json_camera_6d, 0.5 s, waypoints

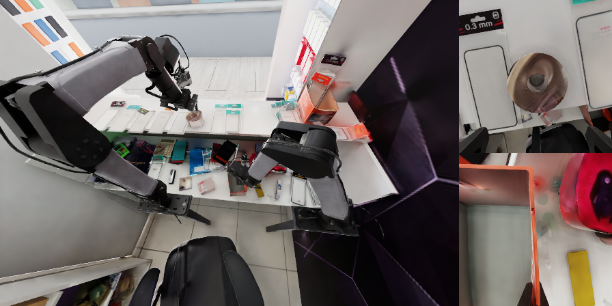R 85 134 722, 2 13 99, 100 -9 -1, 3. L -185 -186 545, 14 24 96, 96 20 -19, 92. Camera 803, -5 -54 -84
{"right": {"position": [0.085, 0.134, 0.722], "rotation": [-0.091, -0.988, 0.128, 0.996, -0.093, -0.008], "gripper": 0.003}, "left": {"position": [-0.185, -0.186, 0.545], "rotation": [0.235, -0.950, 0.206, 0.962, 0.197, -0.187], "gripper": 0.092}}

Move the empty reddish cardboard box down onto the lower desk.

{"right": {"position": [0.084, 0.156, 0.759], "rotation": [-0.084, -0.989, 0.125, 0.996, -0.085, 0.002], "gripper": 0.000}, "left": {"position": [-0.172, -0.177, 0.611], "rotation": [0.234, -0.947, 0.221, 0.963, 0.195, -0.186], "gripper": 0.092}}
